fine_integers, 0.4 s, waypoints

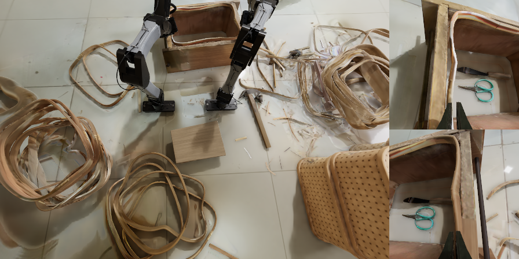R 409 -310 240, 65 26 -71, 12 -96 -25, 5. L 361 99 242, 70 -11 -70, 13 -95 28, 8. Camera -414 5 898, 28 -3 -96, -4 -100 2
40925,-31017,23969,-26785,-394,-10174,480,36104,9916,24192,26949,3354,10867,763

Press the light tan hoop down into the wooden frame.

40699,-31191,22679,-26773,-419,-10148,428,36137,10051,22672,26940,3332,10923,691
